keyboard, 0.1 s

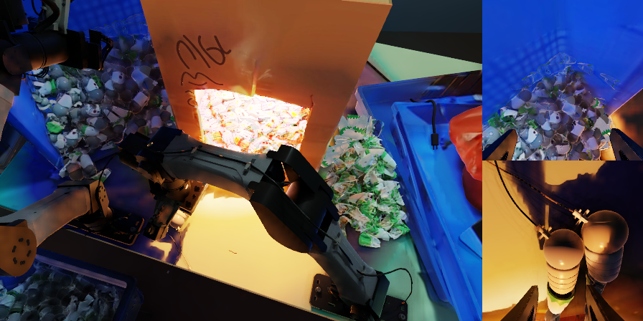R -135 692 273, -1 100 1, -91 -1 42, 48. L -308 420 517, 22 51 83, 96 2 -27, 92. Camera 1107, 0 87 49, 100 0 0

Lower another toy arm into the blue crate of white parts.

R> f3
